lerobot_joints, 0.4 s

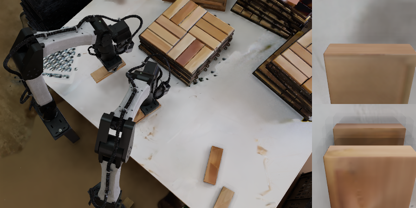R joints 35 121 95 -64 0 35, 329 2 41, -1 0 -100, 1 -100 0, 44. L joints -3 100 77 -68 0 -3, 312 216 97, 0 1 -100, 0 -100 -1, 46. Camera 112 -355 1125, 22 30 -93, 80 -60 0
{"right_j1.pos": 34.9, "right_j2.pos": 121.5, "right_j3.pos": 94.6, "right_j4.pos": -63.6, "right_j5.pos": -0.2, "right_j6.pos": 34.8, "right_grip.pos": 47, "left_j1.pos": -2.8, "left_j2.pos": 99.6, "left_j3.pos": 77.4, "left_j4.pos": -68.0, "left_j5.pos": -0.3, "left_j6.pos": -2.8, "left_grip.pos": 49}

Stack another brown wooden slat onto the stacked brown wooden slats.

{"right_j1.pos": 34.5, "right_j2.pos": 123.1, "right_j3.pos": 95.0, "right_j4.pos": -62.3, "right_j5.pos": -0.2, "right_j6.pos": 34.4, "right_grip.pos": 34, "left_j1.pos": -2.9, "left_j2.pos": 99.8, "left_j3.pos": 78.5, "left_j4.pos": -69.0, "left_j5.pos": -0.5, "left_j6.pos": -2.7, "left_grip.pos": 34}
